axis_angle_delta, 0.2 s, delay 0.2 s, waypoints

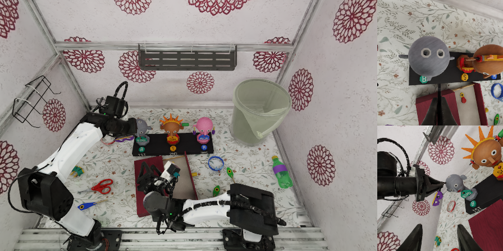R 207 85 233, 94 33 -1, 18 -54 -82, 45. L 398 177 217, 51 -24 -83, 2 -96 29, 3. Camera -134 -58 887, 64 -1 -77, -1 -100 1

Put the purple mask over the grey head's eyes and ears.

right position: 0.8 1.3 0.3; rotation: 0.93 0.10 -0.34 4.4; gripper: 4.3
left position: -0.8 -1.8 3.2; rotation: -0.46 -0.80 0.39 7.4; gripper: 0.0
